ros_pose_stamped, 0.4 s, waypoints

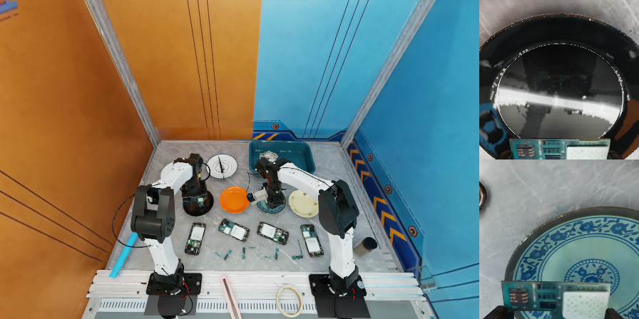R 316 -82 64, -2 -3 -100, 97 24 -3, 58. L 327 260 62, -1 0 -100, 18 -98 0, 58. Camera -125 64 874, 65 0 -76, 1 -100 0
right_pose: {position: {x: 0.3160, y: -0.0817, z: 0.0642}, orientation: {x: -0.614, y: -0.789, z: 0.017, w: 0.001}}
right_gripper: {position: 0.0580}
left_pose: {position: {x: 0.3267, y: 0.2597, z: 0.0623}, orientation: {x: 0.996, y: 0.088, z: -0.006, w: 0.001}}
left_gripper: {position: 0.0582}

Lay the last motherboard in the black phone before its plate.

right_pose: {position: {x: 0.2312, y: -0.0809, z: 0.1158}, orientation: {x: -0.794, y: -0.608, z: 0.008, w: 0.001}}
right_gripper: {position: 0.0509}
left_pose: {position: {x: 0.2131, y: 0.2541, z: 0.1158}, orientation: {x: 1.000, y: -0.029, z: -0.010, w: 0.000}}
left_gripper: {position: 0.0517}
